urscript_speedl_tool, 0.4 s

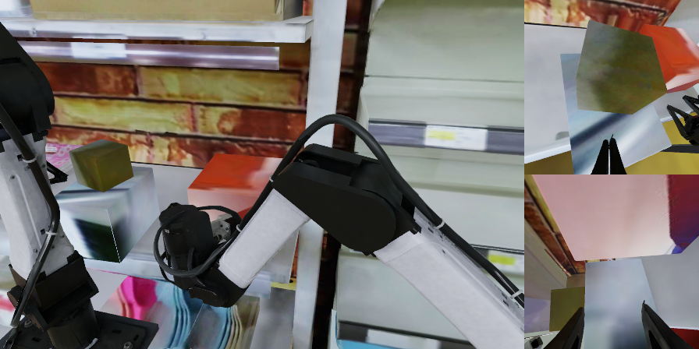R -175 388 568, -35 9 93, 2 100 -9, 51. L -393 296 574, 51 54 67, 86 -26 -45, 0. Camera 413, 0 45 89, 100 0 0

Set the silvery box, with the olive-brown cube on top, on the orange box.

speedl(in_tool([-0.042, 0.017, 0.028, 0.02, 0.02, -0.02]), a=5) # right
rq_move(117) # right
speedl(in_tool([-0.009, -0.112, 0.009, -0.12, 0.08, 0.09]), a=5) # left
rq_move(255) # left
